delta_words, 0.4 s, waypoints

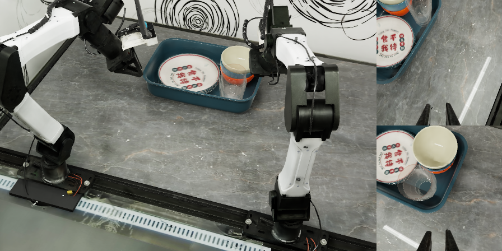R 200 894 1126, -12 81 57, 99 7 11, 15. L -130 869 1094, 59 80 11, 19 0 -98, 18. Camera 1089, 0 70 71, 100 0 0

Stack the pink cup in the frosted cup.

R right 6 up 10 near 22 ccw 1 close 1 L right 0 tipaway 0 open 1
